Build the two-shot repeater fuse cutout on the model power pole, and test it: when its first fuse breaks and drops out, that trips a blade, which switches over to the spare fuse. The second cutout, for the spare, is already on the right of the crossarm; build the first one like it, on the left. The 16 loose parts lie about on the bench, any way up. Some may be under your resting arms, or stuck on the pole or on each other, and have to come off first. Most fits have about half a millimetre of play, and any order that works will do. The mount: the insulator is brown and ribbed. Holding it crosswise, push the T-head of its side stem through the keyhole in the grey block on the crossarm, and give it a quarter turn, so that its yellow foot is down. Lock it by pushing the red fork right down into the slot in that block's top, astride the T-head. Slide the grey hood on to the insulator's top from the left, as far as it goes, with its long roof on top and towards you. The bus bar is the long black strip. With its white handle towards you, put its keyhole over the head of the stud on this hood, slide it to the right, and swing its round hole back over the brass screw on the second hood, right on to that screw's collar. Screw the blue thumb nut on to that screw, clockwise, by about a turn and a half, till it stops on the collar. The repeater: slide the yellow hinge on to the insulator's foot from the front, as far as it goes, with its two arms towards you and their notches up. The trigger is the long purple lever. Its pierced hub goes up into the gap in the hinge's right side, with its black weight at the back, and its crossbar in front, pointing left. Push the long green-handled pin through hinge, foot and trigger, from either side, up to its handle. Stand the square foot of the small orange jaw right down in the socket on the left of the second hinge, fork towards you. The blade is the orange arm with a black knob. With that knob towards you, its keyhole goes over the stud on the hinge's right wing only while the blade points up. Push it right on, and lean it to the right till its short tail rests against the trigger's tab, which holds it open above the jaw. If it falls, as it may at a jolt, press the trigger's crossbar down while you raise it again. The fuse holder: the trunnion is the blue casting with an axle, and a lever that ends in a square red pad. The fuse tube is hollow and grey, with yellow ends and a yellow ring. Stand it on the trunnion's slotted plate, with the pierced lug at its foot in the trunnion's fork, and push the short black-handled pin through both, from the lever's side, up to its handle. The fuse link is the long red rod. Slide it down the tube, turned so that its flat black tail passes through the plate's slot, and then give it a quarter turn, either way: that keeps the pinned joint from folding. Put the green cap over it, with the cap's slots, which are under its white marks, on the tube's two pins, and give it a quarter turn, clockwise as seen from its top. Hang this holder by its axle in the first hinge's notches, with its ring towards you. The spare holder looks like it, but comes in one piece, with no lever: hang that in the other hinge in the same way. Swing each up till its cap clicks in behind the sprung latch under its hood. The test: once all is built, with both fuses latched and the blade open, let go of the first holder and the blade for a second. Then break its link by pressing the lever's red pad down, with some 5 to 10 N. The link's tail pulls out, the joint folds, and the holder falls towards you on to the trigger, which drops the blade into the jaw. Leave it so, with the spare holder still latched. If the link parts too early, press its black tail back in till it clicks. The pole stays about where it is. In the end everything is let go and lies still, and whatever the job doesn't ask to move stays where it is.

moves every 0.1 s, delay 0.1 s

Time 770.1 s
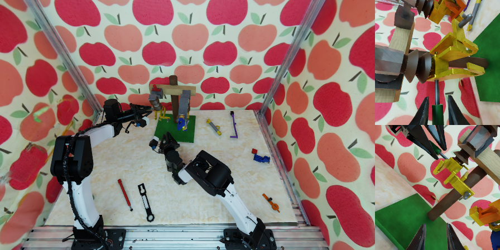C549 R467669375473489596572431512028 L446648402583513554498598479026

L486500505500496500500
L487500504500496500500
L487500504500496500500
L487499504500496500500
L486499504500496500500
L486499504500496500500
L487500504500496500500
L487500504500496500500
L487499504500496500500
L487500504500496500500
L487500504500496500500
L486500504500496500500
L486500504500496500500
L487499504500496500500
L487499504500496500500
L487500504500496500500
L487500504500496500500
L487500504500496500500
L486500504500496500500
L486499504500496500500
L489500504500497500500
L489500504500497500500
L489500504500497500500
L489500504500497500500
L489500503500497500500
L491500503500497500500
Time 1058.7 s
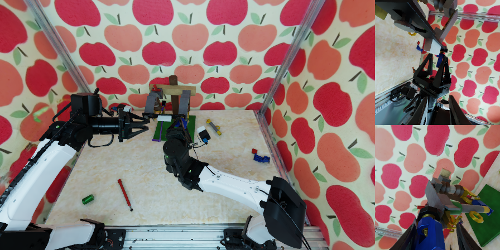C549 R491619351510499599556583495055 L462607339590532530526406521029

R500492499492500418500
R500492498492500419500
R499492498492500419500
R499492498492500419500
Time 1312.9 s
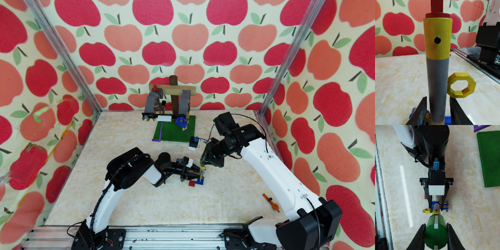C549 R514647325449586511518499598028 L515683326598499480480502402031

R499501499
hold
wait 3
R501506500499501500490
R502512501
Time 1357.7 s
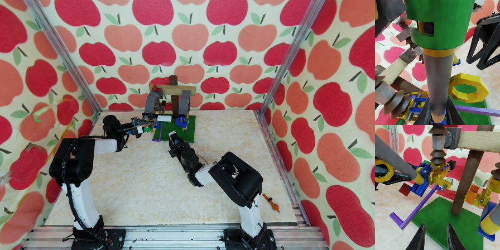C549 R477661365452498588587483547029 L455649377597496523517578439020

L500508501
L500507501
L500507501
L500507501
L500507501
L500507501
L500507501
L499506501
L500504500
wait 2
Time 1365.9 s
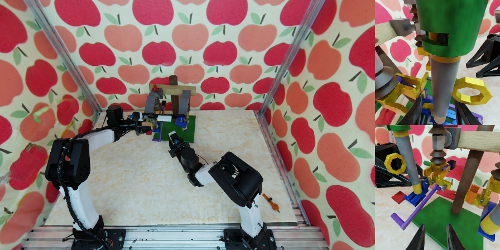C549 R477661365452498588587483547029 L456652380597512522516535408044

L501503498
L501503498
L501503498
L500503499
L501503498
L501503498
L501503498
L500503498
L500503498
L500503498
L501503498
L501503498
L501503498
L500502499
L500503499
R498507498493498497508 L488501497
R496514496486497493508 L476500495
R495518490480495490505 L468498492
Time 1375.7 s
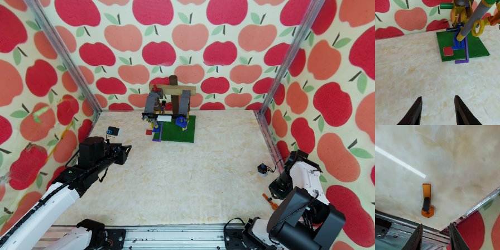C549 R596683302506599491582500557036 L428650344520555581597500476044

R497500497
R498500498
hold
hold
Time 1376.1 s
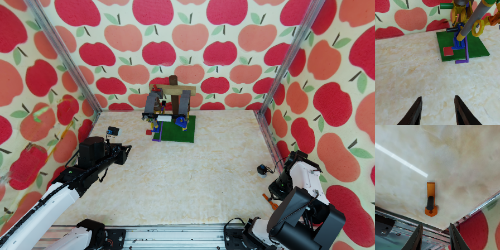C549 R595683301505599490582502557036 L428650344520555581597500476044

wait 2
R494506501500501500500
R488511501500502501500
R489517500
R494518502502503500500
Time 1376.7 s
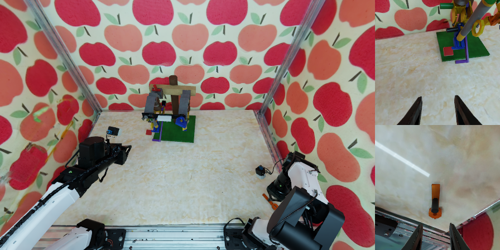C549 R592686299503599487582505557036 L428650344520555581597500476044

R500514504503503499500
R502513506504502498500
R503511507504501498500
R502511506503501499500
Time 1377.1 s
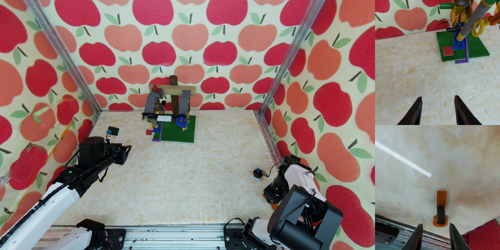C549 R591691299504599487583504555036 L428650344520555581597500476044

R503508506503501499500
R503508505503501499500
R503509504503501499500
R503510503
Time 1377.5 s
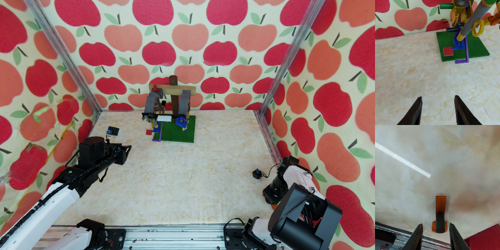C549 R591693299504599488583504555036 L428650344520555581597500476044

R503507504
R503504505
R503502505
R502501504
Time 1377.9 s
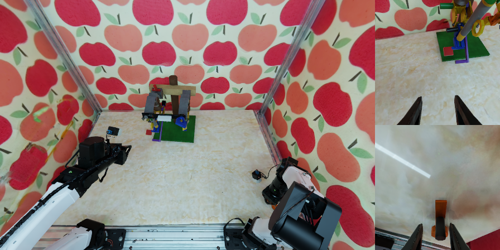C549 R592694299504599488583503555036 L428650344520555581597500476044

R502501503
R502501503
R502501503
R502501503
R502501503
R502501503
R501501503
R500501502
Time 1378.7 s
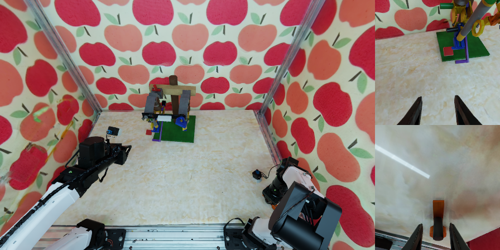C549 R592694300505599489584502555036 L428650344520555581597500476044

hold
hold
hold
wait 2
R499501501500500500464
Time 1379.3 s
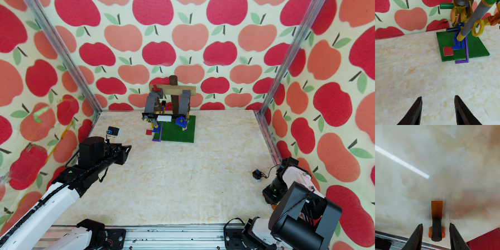C549 R592695300505599489584502555036 L428650344520555581597500476044

R499500501500499500464
R499500501500500500484
R499500500500500500489
R499500500500500500489
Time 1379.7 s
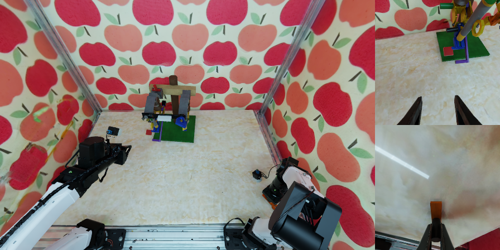C549 R592695300505599489584502555012 L428650344520555581597500476044

R499500501500499500489
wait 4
R499487501 L508495512501507499485
R498473501 L515490524502515498485
R498473501 L516489524502514498492
R501467506502500498490 L520479529506519497500
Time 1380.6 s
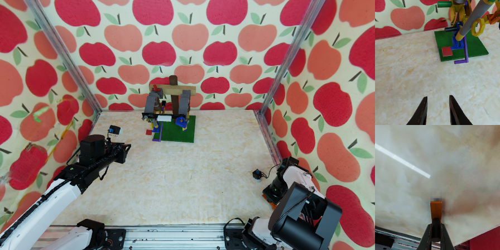C549 R592691300505599489584502555012 L429651349524557578596499471030

R501466506501500497490 L525474530509522496500
R503475519501500490490 L524471536511525495500
R506486532503500483490 L524474536511526495500
R507494530503501483490 L520478526509522496500
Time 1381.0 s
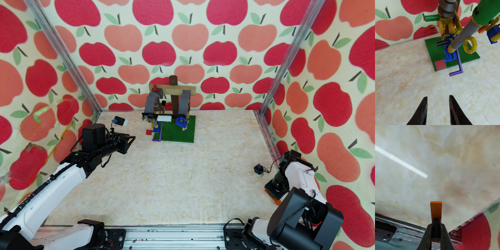C549 R591685305510599491581497558012 L433647358540552575589497455030

R510497535506503481490 L519478524511522496500
R511496542509504478490 L518479524512522496500
R510495542510504479490 L514481522511520497500
R507494546514504479490 L512483522511520497500
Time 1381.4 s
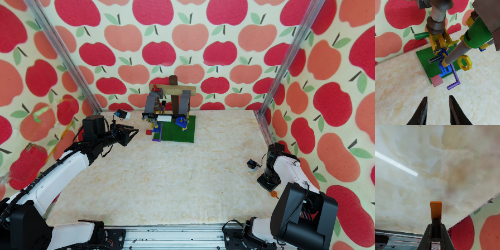C549 R590687314524597494578484560012 L436644366553546571581498441030

R506491549517506479490 L511482522512521496500
R503490547517505480490 L510483520512520496500
R498489547518505482490 L508486520512520496500
R496487549521505482490 L507487518513521496500
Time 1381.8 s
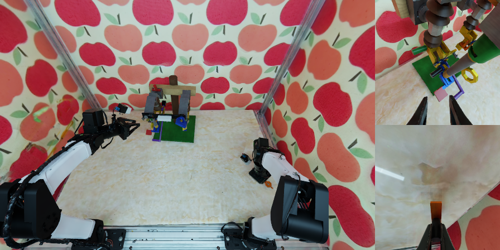C549 R587688323536593503576469558012 L436642372563540567573500431030

R495486546520505483490 L505487517512519496500
R491485548523505484490 L502489515513519496500
R488484548525506485490 L501490514514520496500
R487482545524505487490 L501491513513519496500
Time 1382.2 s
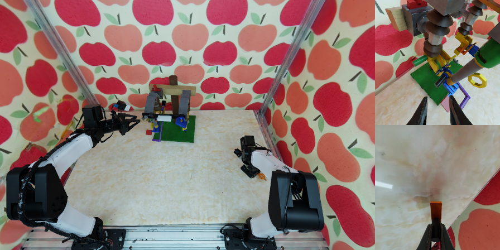C549 R581689334548586516570451552012 L436641379574531559561506421030

R483481544526505489490 L498493512514519496500
R480480544528506490490 L497494510514519496500
R480480541527505491490 L496495509514518496500
R476480540528505492490 L499495505510514496500
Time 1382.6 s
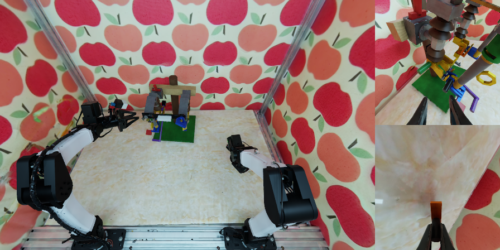C549 R574689342553580529566440544012 L434641383581524553552512415030

R473478539529505493490 L502495500507511497500
R474477536528505495490 L504494497505508498500
R470476534530505497490 L503495498504506498500
R468474533531505498490 L503497499502505499500
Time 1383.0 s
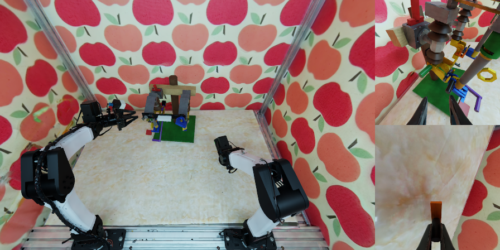C549 R564688349556571542563430534012 L433640384585520549546517413030

R470475530530505499490 L502498499501504499500
R467475528530505500490 L502499499501504499500
R465474526531505502490 L502499499500504498500
R466474524530505502490 L502499499500504498500
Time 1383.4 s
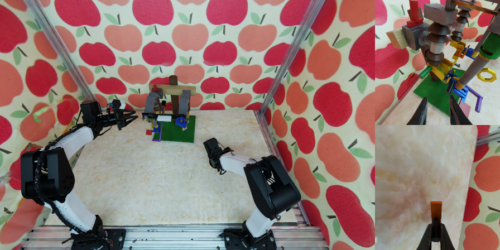C549 R552687354555561557563425520012 L433640384585519549546518413030

R463473521531504505490 L502499499500504498500
R462472520532504506490 L502499499500504498500
R465473518529504507490 L502499499500504498500
R463474514529504508490 L501499500500503499500
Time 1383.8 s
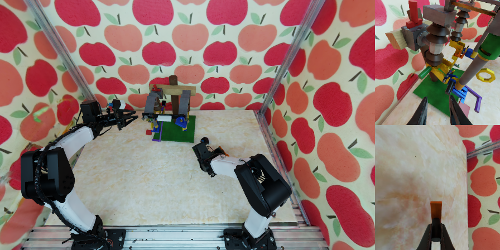C549 R539685356551551569566425507012 L433640384586519548545518412030

R461473511530504510490 L501500501500503499500
R464473510529504510490
R461473507529503511490
R461473505530504513490 L501502500
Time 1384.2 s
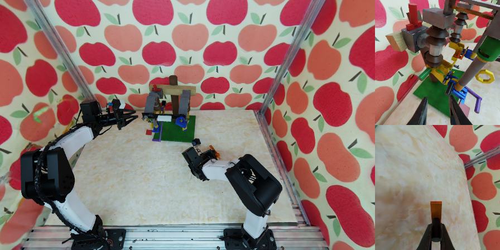C549 R528684356546543578571429497012 L434639384586518548545518412030

R465474504527504513490 L501502500
R463473500527503515490 L501502500
R462472498528503517490 L500502500
R465473497526503515490 L500502500
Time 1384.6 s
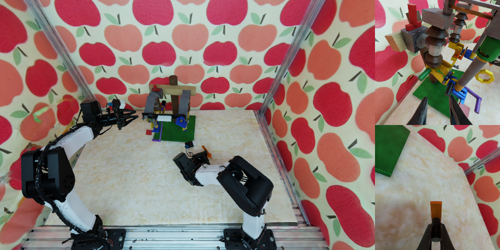C549 R518683354541535585576436489012 L434639384587518547544519412030

R463475495526503517490 L500502500
R463475494526503519490 L500502500
R467475495523503519490 L500502500
R464475494523502521490 L500502500
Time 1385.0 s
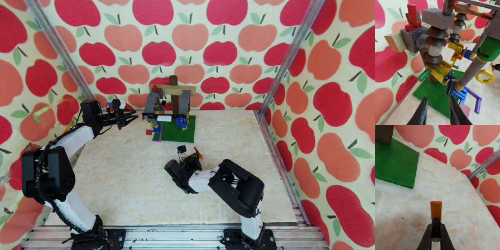C549 R505682350532525591584449484012 L434639384587518546543519412030

R462474493523502523490 L500502500
R468477494520502521490 L500502500
R464476498519500523490 L500502500
R462474503518499524490 L500502499
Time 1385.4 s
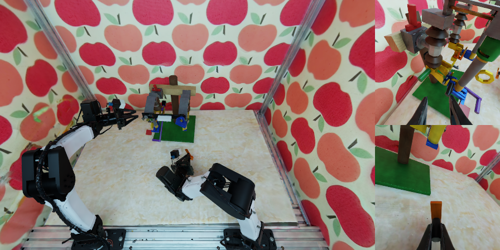C549 R494680347525518595591463483012 L434639384587518546543518412030

R466475506516499522490
R464471512515497521490
R465467519514495520490
R464467523514493520490
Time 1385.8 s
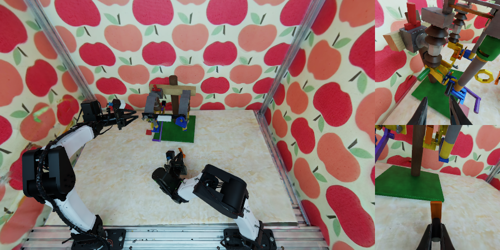C549 R484677350518512598597479485012 L434640384587518546543518411030

R464462525515491519490
R467458527517490517490
R470456526517490516490
R474451527520492514490
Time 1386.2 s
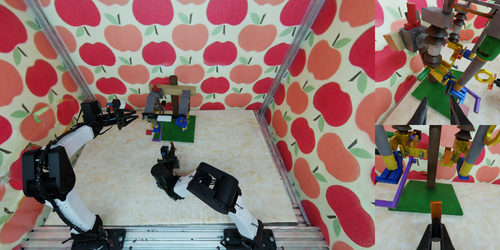C549 R474671356507504600599491494012 L434640384587518546543517411030

R478449526521494513490
R481449525521496512490
R488458517517497510490
R493463515515500508490
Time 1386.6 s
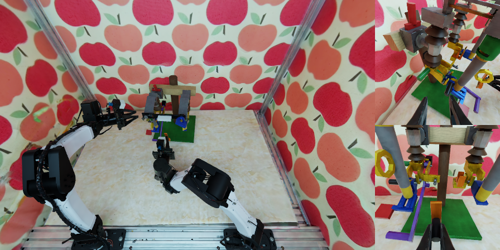C549 R468663363502491600600497498012 L434640384587518546543517411030

R497468514514502507490
R498471516513503507490
R500474514512503506490
R501476512510502506490
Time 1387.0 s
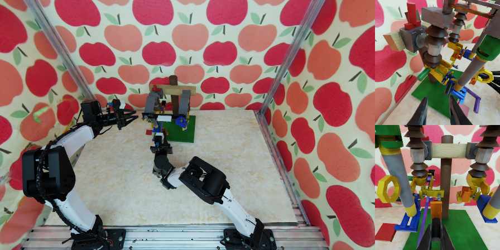C549 R466658368503482598600499497012 L434640384587518546543517411030

R501477509510502506490
R500478508509502506490
R500480508509502506490
R501481509509501505490
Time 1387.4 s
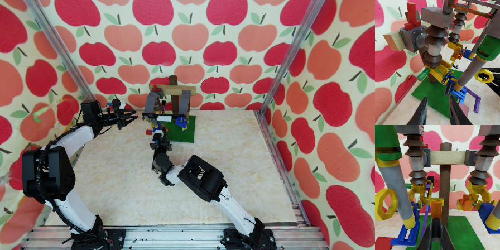C549 R466655371506476597600499494012 L434640384587518546543517411030

R502482507508501505490
R502484505507501505490
R502485502506500506490
R501486501505500506490
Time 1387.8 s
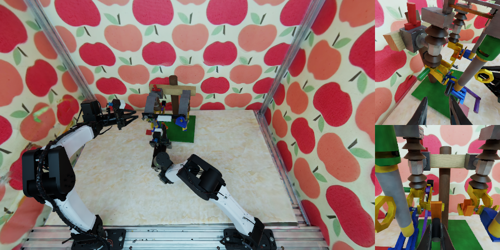C549 R466654373506474596600499493012 L434640384587518546543517411030

R501487500505500506490
R501487501505500506490
R501487500505500506490
R501487501505500506490
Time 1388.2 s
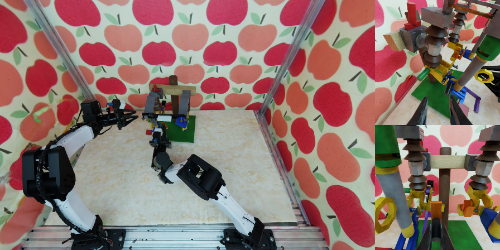C549 R466654373507473596600499493012 L434640384587518546543517411030

R501488500505500506490
R501488501504499506490
R501488500504499506490
R501488500504499506490
R501488500504500506490
R501488501504500506490
R501488501504500506490
R501488500504499506490
R501488501504500506490
R501488500504499506490
R501488501504499506490
R501488500504500506490
R501488500504500506490
R501488501504500506490
R502488501504500506490
R501488500504499506490
R501488500504499506490
R501488500504500506490
R501489500504500506490
R501488501504500506490
R501488501504500506490
R501488500504500506490
R501488500504499506490
R501488501504499506490
R502488501504500506490
R501489500504500506490
R501488501504500506490
R501488500504500506490
R503489503505499506490
R504490506505499506490
R504491505505499506490
R505492507506500506490
R504493507506499507490
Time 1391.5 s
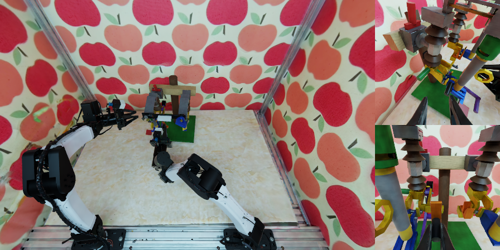C549 R466654374506473596600498493012 L434640384587518546543517411030

R503491506506499507490
R503488504506499507490
R502486502506499507490
R501486501506499508490
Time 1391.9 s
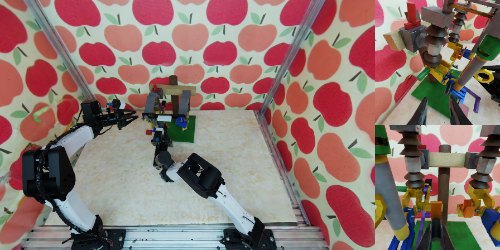C549 R467655375506472596600498493012 L434640384587518546543517411030

R501486501505499507490
R502487501505499507490
R502487501505499507490
R502487501505500507490
R502487501505500507490
R502487501505500507490
R502488501505500507490
R502488501505500507490
R502490500504500506490
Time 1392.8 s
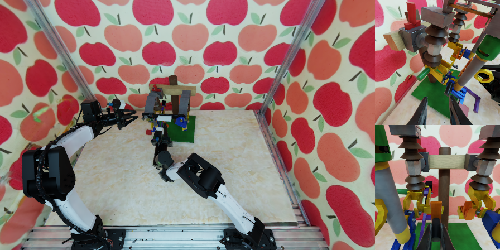C549 R467654375507471595600500493012 L434640384587518546543517411030

R502492500503500505490
R502493500503500504490
R502493501503500504490
R502493501503500504490
R502493501503500504490
R502493501503500504490
R502493501503500504490
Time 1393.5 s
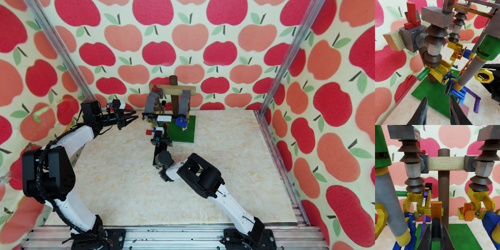C549 R467653375507470595600501493012 L434640384587518546543517411030

R502494500503500504490
R501496500502499503490
hold
hold
